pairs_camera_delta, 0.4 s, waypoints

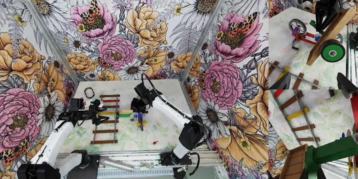R -15 144 762, -53 49 69, 79 58 20, 14. L -183 157 713, 86 5 51, 37 62 -69, 74. Camera 885, 0 -63 -77

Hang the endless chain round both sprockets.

R: position x=+28 y=-35 z=-37 rotation rx=+18.5 ry=-13.4 rz=-11.3 grip=-14 | L: rotation rx=-0.3 ry=+0.1 rz=-0.2 grip=-1
